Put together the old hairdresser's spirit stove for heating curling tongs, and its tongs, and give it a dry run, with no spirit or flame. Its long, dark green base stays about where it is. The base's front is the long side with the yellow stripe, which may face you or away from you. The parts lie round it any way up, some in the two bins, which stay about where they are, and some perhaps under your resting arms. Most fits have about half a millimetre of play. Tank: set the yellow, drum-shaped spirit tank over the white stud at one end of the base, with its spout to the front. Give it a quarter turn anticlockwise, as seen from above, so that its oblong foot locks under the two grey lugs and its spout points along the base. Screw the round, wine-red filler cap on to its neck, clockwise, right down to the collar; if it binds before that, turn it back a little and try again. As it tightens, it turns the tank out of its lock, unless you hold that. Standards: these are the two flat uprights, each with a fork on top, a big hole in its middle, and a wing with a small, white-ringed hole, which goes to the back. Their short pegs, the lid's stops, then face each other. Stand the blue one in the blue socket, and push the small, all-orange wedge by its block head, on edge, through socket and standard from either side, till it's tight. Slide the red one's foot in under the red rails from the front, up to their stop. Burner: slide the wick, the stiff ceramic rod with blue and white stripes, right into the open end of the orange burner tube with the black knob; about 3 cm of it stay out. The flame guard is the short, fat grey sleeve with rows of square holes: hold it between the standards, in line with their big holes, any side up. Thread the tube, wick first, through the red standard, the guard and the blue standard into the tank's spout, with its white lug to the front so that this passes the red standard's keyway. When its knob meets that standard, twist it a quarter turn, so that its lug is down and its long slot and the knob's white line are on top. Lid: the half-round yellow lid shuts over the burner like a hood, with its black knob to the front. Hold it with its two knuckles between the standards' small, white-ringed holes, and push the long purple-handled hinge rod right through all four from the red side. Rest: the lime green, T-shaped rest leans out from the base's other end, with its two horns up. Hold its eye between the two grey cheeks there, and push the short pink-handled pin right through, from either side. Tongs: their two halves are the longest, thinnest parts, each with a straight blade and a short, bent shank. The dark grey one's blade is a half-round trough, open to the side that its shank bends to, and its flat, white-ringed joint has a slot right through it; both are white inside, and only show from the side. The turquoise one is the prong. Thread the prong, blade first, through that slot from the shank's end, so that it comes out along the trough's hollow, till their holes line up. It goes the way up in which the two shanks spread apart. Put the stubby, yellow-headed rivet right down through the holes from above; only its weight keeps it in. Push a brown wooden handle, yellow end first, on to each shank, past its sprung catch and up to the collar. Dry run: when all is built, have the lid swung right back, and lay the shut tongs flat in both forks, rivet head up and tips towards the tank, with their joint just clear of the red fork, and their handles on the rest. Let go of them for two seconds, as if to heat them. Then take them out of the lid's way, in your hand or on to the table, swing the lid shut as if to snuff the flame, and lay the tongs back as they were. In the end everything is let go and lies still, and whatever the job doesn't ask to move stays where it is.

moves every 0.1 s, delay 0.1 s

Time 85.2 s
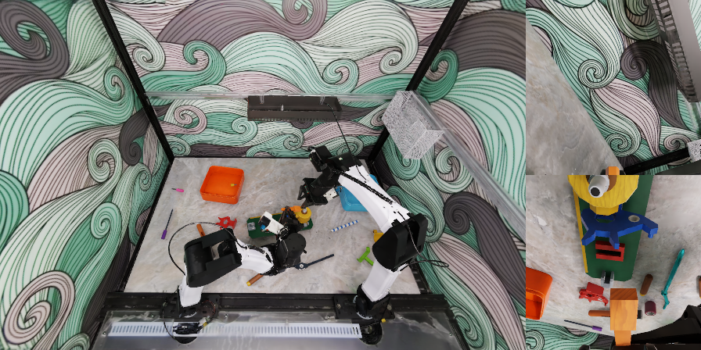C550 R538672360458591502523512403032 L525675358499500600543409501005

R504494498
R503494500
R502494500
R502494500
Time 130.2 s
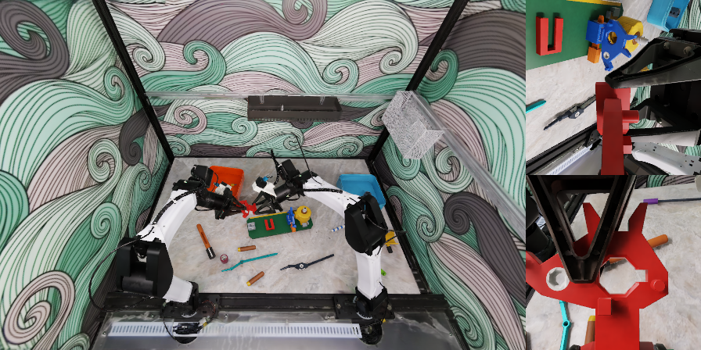C550 R494679358414542470478523595043 L487672353583555506550420532008

L500500500500500500493
L500500500500500500493
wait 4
R500500500500500500516
R500500500500500500516
R500500500500500500515
hold
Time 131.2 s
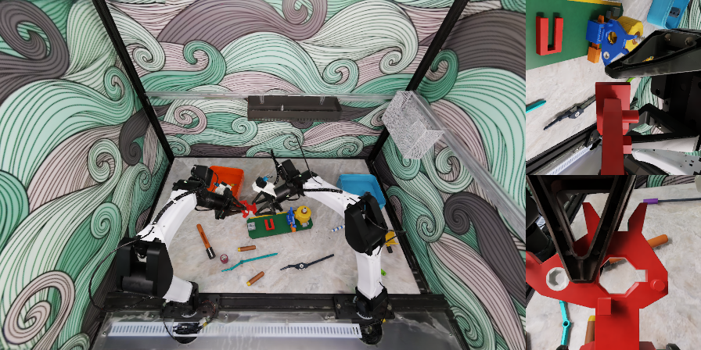C550 R494679358414542470478523595057 L487672353583555506550420532008

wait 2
R502499501
R504499502
R509496503
R514493505
R517490507
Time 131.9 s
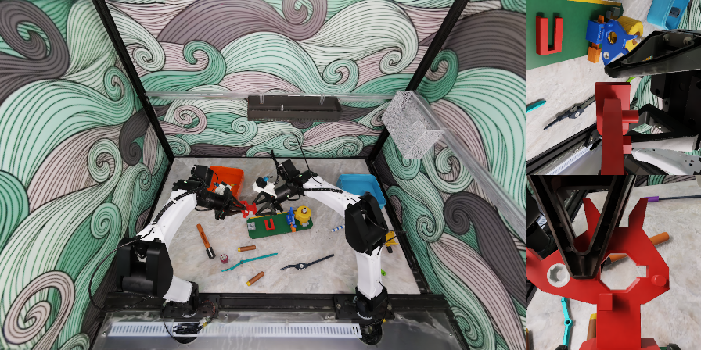C550 R495679358415542470479525594058 L487672353583555506550420532008

R516488507
R513487505502498502500
R511489502501498502500
R508490500500498502500
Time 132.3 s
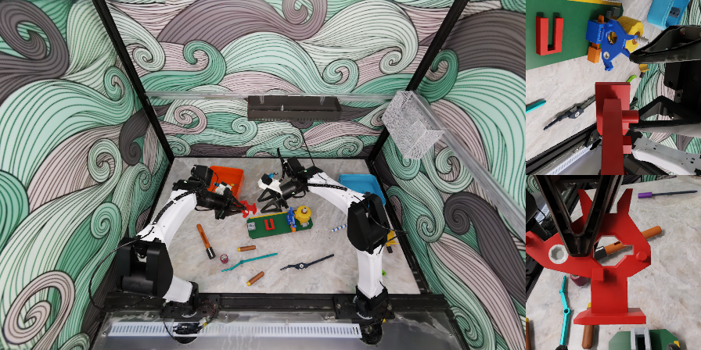C550 R500677360415543471480524595058 L487672353583555506550420532008

R508493500500498502500
R508491501500498503500
R508490502500498503500
R507491502500498503500
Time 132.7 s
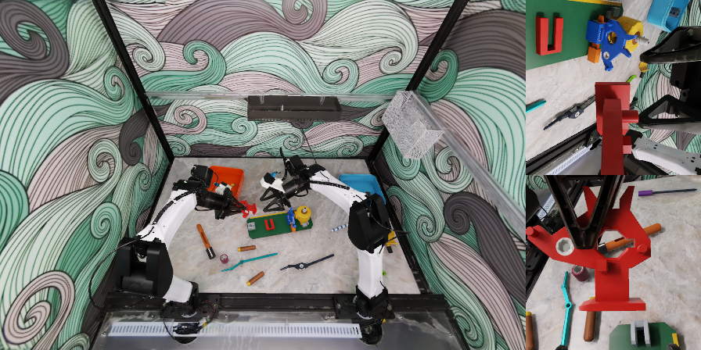C550 R502676361415544471480523595058 L487672353583555506550420532008

R504493500499498503500
R502495499499498503500
R500496498498498503500
R500496499498499503500
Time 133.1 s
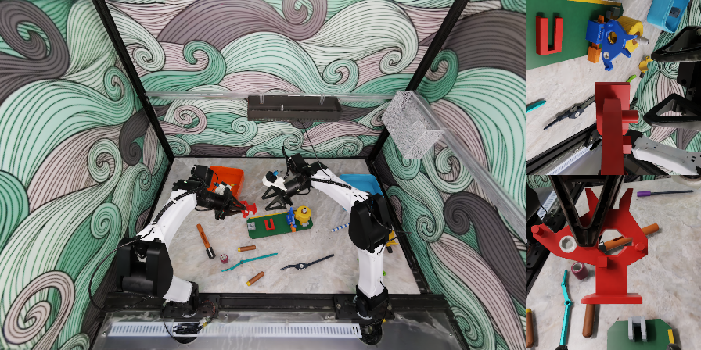C550 R503675361415545471480522595058 L487672353583555506550420532008

R500496500499499503500
R500496500499499504500
R500496500499499503500
R500497500
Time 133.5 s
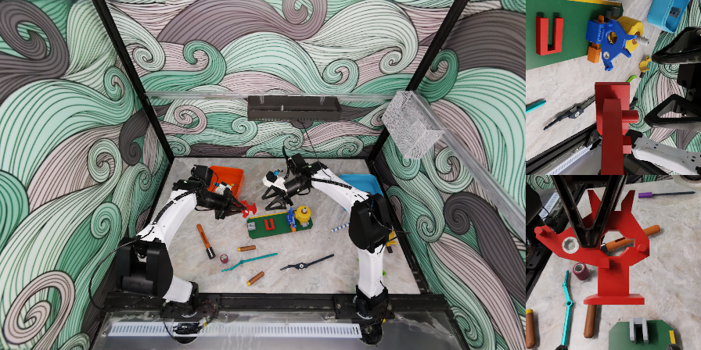C550 R503675361415543471479523595058 L487672353583555506550420532008

hold
hold
hold
hold
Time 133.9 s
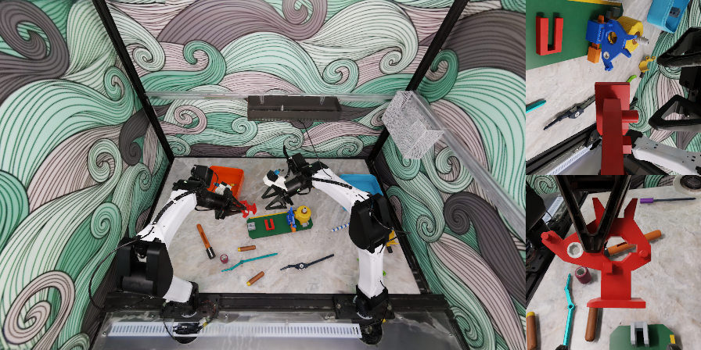C550 R503674361414542470478522595058 L487672353583555506550420532008

R500502500
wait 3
R506502501 L502502502500500502493
R513502503501501500500 L504504503500501505493
R527502505504502500500 L509509507500502511493
R538502506505503500500 L512516511500502517493
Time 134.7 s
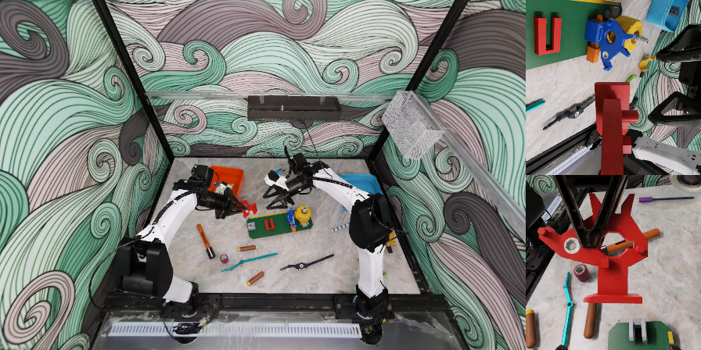C550 R505674363414542471479521595058 L488672353583556506551420531008

R534501501505502499500 L509520510498500517493
R536496499506502500500 L506525510497499519493
R537491497509501500500 L505526510497498521493
R539490496509501500500 L506525512498499521493
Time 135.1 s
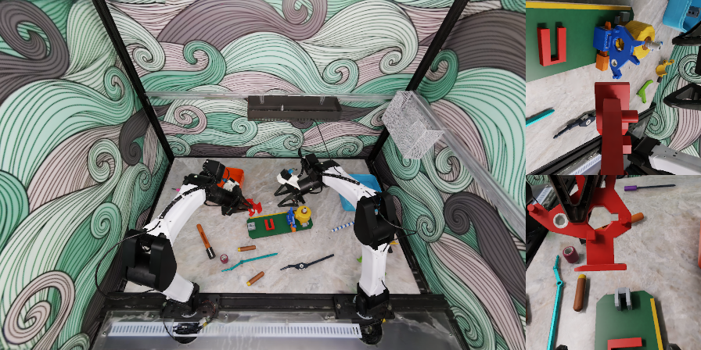C550 R517677367413543476483519597058 L493674356575566504562427527008

R543490497510502500500 L506526512498499522493
R545493497509502499500 L505527512498499523493
R542494495508501499500 L504527511498499523493
R542495495508501498500 L504527510498499524493
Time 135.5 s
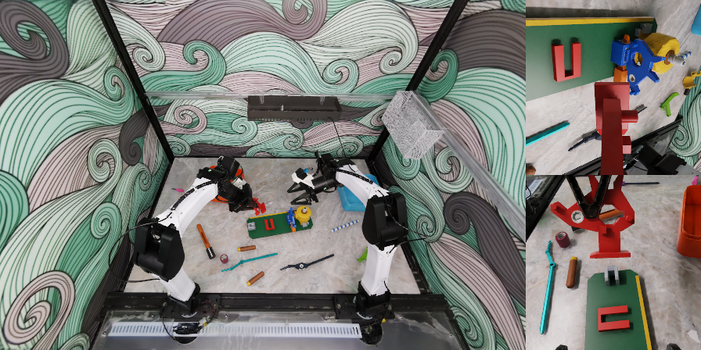C550 R530676370411543484487511599058 L498678359563577503574438525008

R542495494508501498500 L503527510498499525493
R540495494508501498500 L502526510498498524493
R542495494508501497500 L502528511499499526493
R542495494508501497500 L501530511499499528493
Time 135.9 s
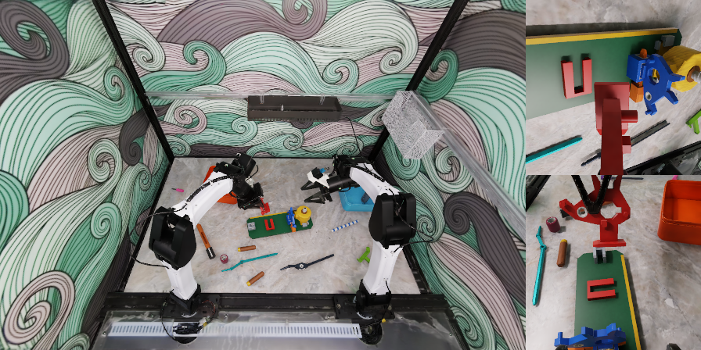C550 R544676373410543491492503600058 L503682362549587502585452522008

R533496492506500496500 L499526509499499524493
R526496492505499496500 L499528509499499526493
R519497492504498496500 L498528509499499529493
R512497491502498496500 L497524508499499525493
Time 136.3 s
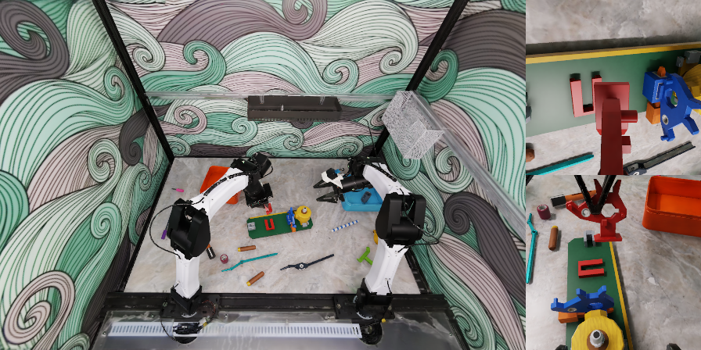C550 R555675374410543498495496600058 L507687366532595502593468520008

R506500490500498496500 L495526505499499524493
R504501491498498496500 L490525502498498523493
R502501491498498496500 L491523504499498521493
R502501491497499496500 L491524503499499518493
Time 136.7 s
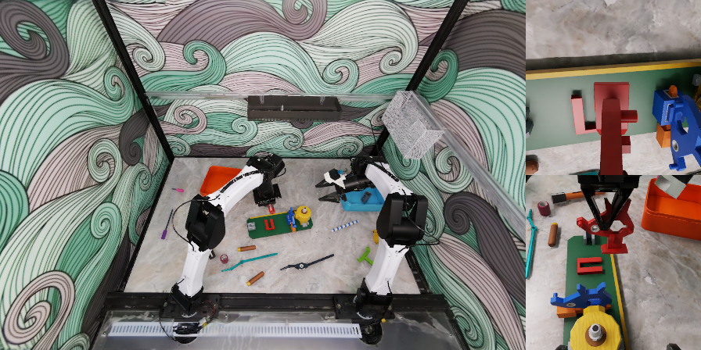C550 R556674374410543498494492600058 L511692369517598502597483518008

R502502492497499496500 L489524499498499515493
R502502493497499496500 L487522498498498513493
R501500494498499497500 L488520500499498512493
R500499496 L490518500499499511493
